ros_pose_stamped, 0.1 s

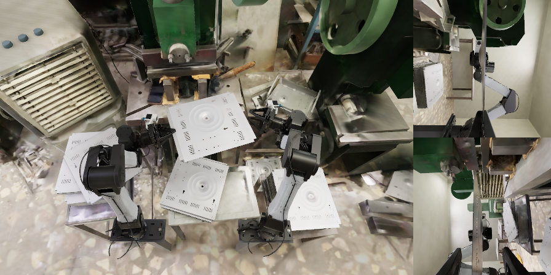R 445 -207 167, 39 92 1, -4 3 -100, 48. L 353 122 176, 33 -94 1, 2 2 100, 2. Camera -136 -17 966, 51 0 -86, 1 -100 0
right_pose: {position: {x: 0.4445, y: -0.2072, z: 0.1672}, orientation: {x: -0.686, y: 0.156, z: -0.123, w: 0.700}}
right_gripper: {position: 0.0479}
left_pose: {position: {x: 0.3534, y: 0.1223, z: 0.1764}, orientation: {x: 0.692, y: 0.127, z: 0.108, w: 0.702}}
left_gripper: {position: 0.0022}

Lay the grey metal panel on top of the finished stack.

right_pose: {position: {x: 0.4388, y: -0.1885, z: 0.1826}, orientation: {x: -0.690, y: 0.133, z: -0.120, w: 0.701}}
right_gripper: {position: 0.0478}
left_pose: {position: {x: 0.3533, y: 0.1222, z: 0.1765}, orientation: {x: 0.692, y: 0.127, z: 0.108, w: 0.702}}
left_gripper: {position: 0.0000}
